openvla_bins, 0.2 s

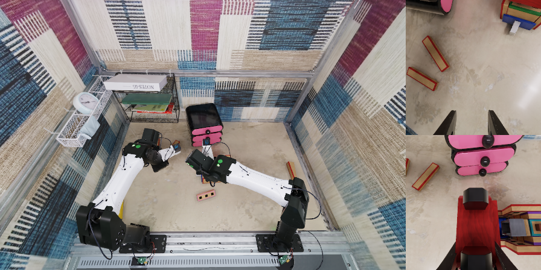R 16 126 807, -6 -7 100, 100 -6 6, 35. L -184 128 830, 20 29 94, 46 81 -35, 34. Camera 911, 1 -63 -78

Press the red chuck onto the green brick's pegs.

128 128 128 128 128 128 0 128 128 128 128 128 128 99
